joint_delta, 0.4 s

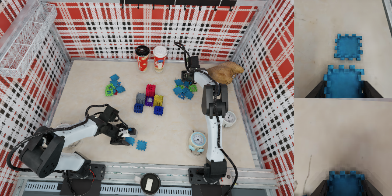R joints 6 143 114 -26 2 2, 610 -242 15, 57 3 -82, 6 -100 0, 49. L joints -30 75 30 -25 36 58, 156 98 42, -6 -65 -76, -100 9 0, 49. Camera -169 -8 942, 54 2 -84, 4 -100 0

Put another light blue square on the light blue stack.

R499519576442499499488 L453460459539502453488
